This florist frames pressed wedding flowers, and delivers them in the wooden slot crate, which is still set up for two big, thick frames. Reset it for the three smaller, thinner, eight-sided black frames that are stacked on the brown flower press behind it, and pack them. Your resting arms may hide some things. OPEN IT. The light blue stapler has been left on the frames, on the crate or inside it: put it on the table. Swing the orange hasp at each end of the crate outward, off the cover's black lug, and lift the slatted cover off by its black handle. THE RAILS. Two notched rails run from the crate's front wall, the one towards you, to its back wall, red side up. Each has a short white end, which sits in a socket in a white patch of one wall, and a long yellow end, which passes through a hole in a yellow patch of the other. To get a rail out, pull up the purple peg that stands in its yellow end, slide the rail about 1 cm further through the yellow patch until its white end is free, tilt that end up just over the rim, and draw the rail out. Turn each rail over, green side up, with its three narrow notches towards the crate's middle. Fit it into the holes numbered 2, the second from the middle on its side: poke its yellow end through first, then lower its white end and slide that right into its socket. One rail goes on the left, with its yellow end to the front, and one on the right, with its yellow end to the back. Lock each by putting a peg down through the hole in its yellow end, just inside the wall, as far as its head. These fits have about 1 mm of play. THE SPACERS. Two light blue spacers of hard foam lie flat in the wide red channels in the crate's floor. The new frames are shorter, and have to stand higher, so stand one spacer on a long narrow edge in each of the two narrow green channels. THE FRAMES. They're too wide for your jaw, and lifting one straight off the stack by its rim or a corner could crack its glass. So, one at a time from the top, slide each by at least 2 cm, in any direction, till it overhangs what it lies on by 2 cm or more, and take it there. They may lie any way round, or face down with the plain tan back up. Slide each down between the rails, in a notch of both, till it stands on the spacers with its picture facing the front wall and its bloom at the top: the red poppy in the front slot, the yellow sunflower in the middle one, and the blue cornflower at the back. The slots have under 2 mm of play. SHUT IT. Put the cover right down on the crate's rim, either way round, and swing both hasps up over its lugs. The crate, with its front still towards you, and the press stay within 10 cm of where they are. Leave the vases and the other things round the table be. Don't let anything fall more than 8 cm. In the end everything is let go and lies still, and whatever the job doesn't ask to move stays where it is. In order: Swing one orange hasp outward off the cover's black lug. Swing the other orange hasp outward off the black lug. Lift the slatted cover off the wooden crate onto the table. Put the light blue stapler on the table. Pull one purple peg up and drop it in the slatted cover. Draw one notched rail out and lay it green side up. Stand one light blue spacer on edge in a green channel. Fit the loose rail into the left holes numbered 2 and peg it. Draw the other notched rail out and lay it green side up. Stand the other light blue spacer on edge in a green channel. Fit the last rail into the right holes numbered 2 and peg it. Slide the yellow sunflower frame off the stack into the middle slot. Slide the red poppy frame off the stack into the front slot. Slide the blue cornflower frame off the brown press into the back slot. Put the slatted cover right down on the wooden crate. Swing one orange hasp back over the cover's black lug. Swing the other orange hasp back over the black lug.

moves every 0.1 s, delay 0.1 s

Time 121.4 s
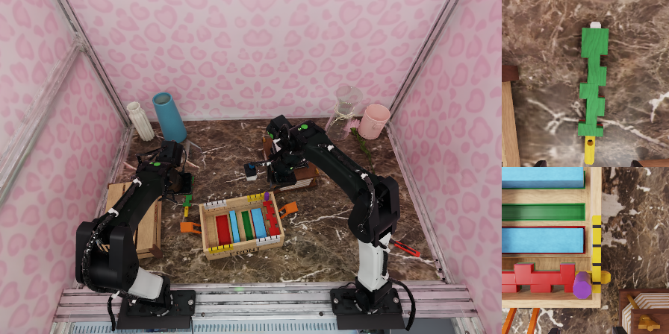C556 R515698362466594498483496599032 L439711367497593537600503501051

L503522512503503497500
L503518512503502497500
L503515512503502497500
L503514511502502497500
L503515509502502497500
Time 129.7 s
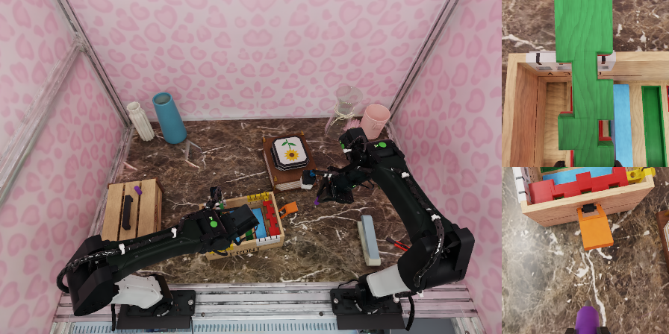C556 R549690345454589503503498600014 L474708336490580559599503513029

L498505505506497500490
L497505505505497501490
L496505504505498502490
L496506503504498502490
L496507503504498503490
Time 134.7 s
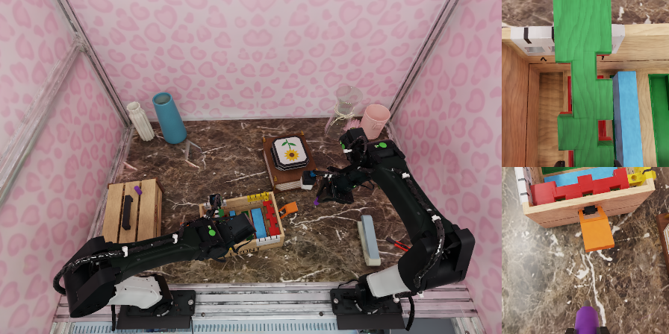C556 R549690345453588503502498600014 L474715334493581559599501510029

L500502497
L500501497
L500501498
L500501498
L499501498
L499501498
hold
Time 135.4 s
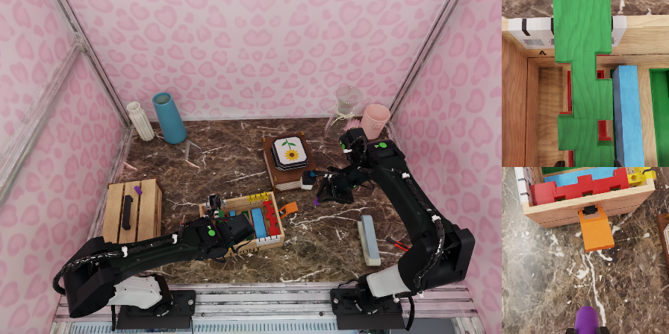C556 R549690345453588503502498600014 L474716333494582557599500510029

hold
hold
L501501496
L502502493
L502502492500500502490
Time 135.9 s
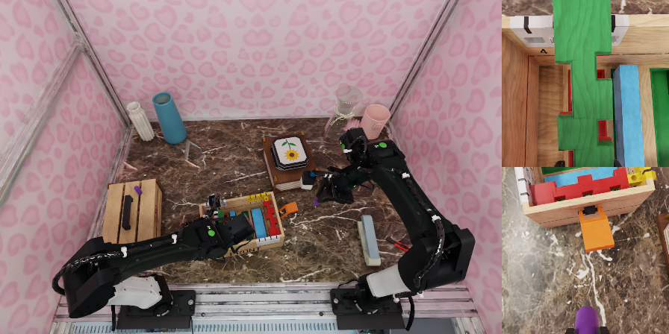C556 R549690345453588503502498600014 L474716333494582557599499511029

L502502490
L502503490
L502503490
L501503491
L501503492501500502490
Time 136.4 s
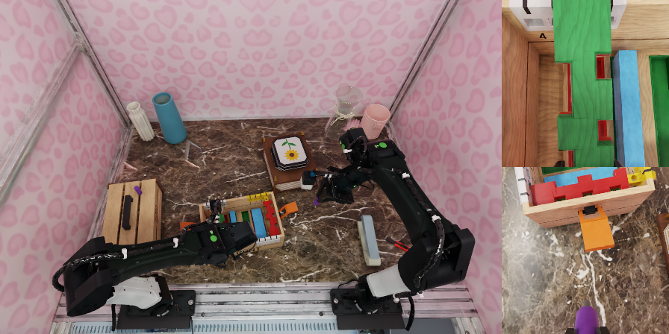C556 R549690345453588503502498600014 L475716329494582557599500510029

L501503492
L501503493501500503490
L500502497502499503490
L499501500502499503490
hold
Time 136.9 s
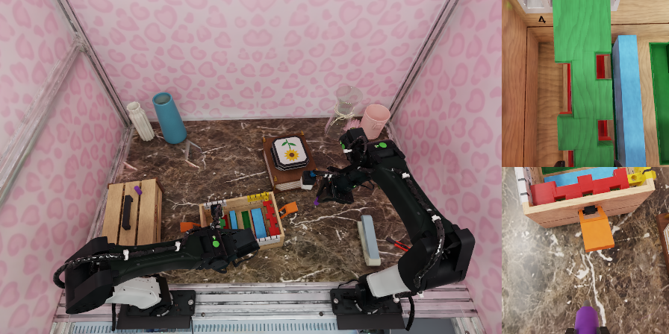C556 R549690345453588503502498600014 L475717326494582557599500511029

hold
hold
hold
hold
hold
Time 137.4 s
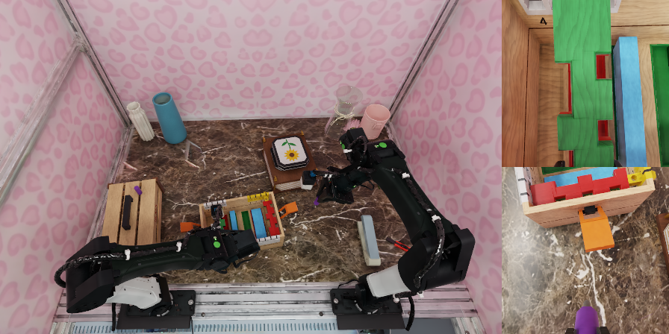C556 R549690345453588503502498600014 L475717326493581558599501511029

hold
hold
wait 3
L500501501497500499490
L499502501494499499490
L499502500492500498490
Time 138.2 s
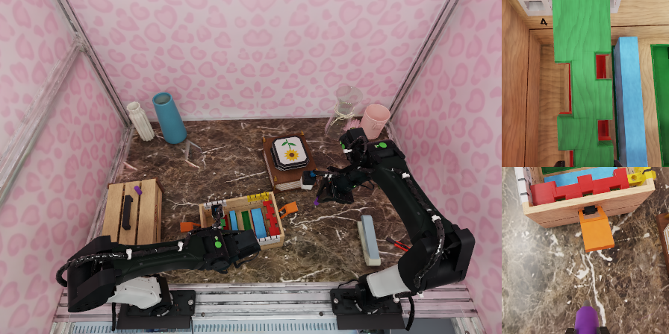C556 R549690345454588503502498600014 L475717326492582557599502511029

L499503500490500498490
L499503500489501498490
L500504500488501498490
L500504501488501498490
L500504501487502498490
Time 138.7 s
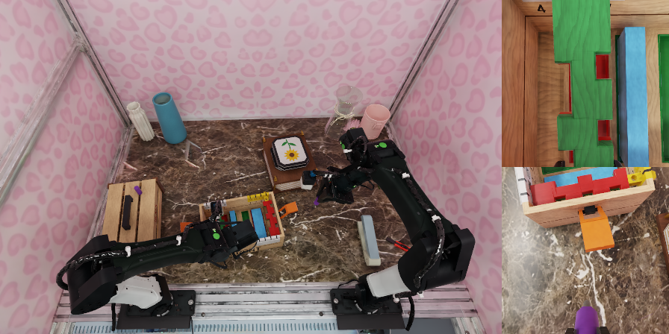C556 R549690345454588503502498600014 L475718326493588546599501512029

L500503500491502498490
L499502500494502499490
L499500500497502500490
hold
hold
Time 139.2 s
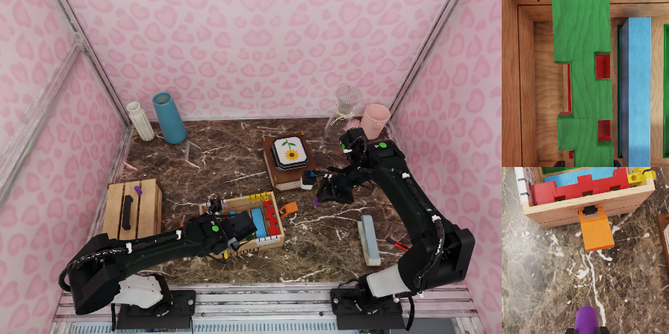C556 R549690345454588503502498600014 L475719326495591541599500511029

hold
hold
hold
hold
hold
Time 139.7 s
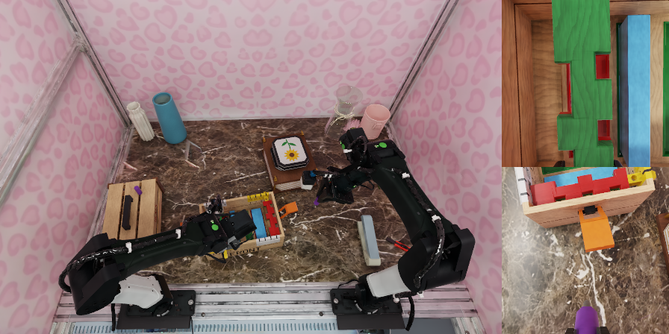C556 R549690345454588503502498600014 L475719326496592539599500511029

hold
L500499499
L500499499501501500490
L500499499
L500498498
L500498498
L500498499
L499498499
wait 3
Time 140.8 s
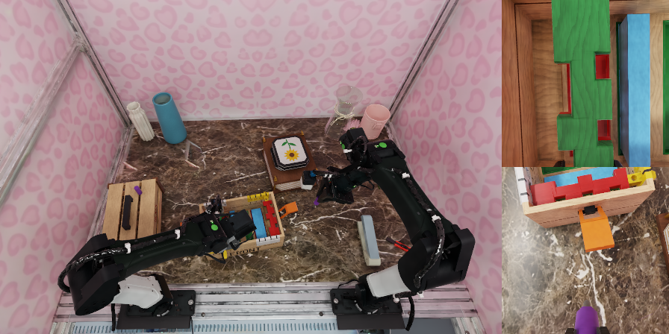C556 R549690345454588503502498600014 L475718326496592539599500510029

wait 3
L499501502
L499501503
L499501503
L498501503
L498501503
L498501504
L498501504
L498501505
L497501506
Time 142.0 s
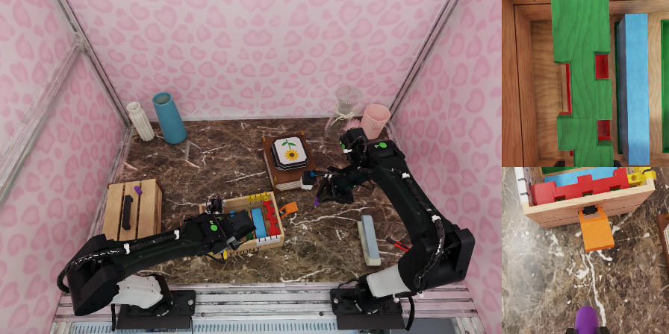C556 R549690345454588503502498600014 L475718326496592540600500509029

L497501506
L497501507
L497501508
L497501509
L498501509
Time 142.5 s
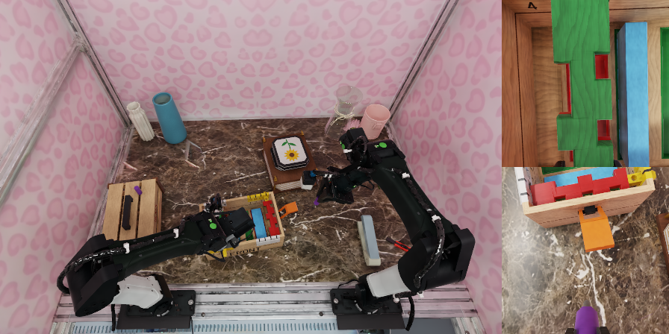C556 R549690345454588503502498600014 L475718328497591540600500510029

L498502507
L499502506
L498501505
L498502505
L498502505
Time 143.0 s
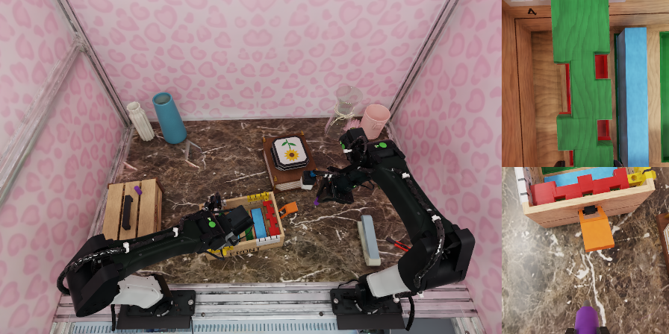C556 R549690345454588503502498600014 L475718329497592540600499509029

L498502505
L498501504
L499500502
hold
hold
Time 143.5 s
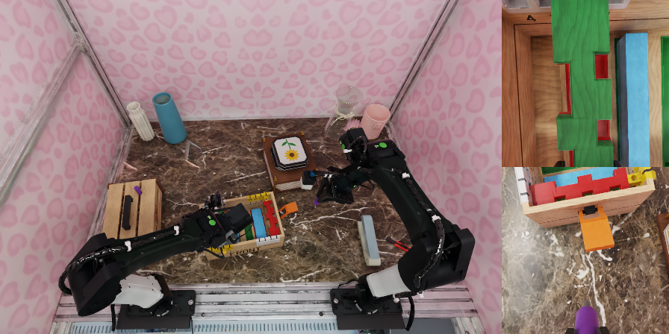C556 R549690345454588503502498600014 L474718330497592540600500509029

hold
L500499500500499500515
L500499500501499500515
L500499500501499500514
L502499500
L504500500
L504500500
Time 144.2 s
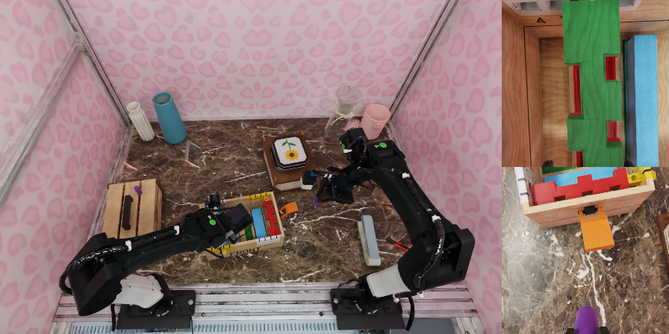C556 R549690345454588503502498600014 L473718330494591540600502510043

R485499502499498499490 L504493499
R470499504499496497490 L503486499
R458499507499496496490 L503480500
R465499508499497497490 L501484499
R466500508499500497490 L498478498
